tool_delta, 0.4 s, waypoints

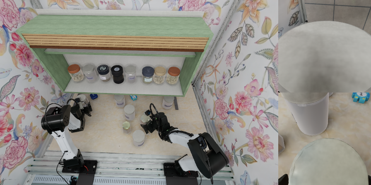R 54 821 401, -56 59 58, 72 1 69, 94. L -453 839 561, -20 28 94, 98 0 21, 94. Camera 891, 0 78 63, 100 0 0

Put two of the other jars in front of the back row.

R503502512499502501501 L502500515500502500501
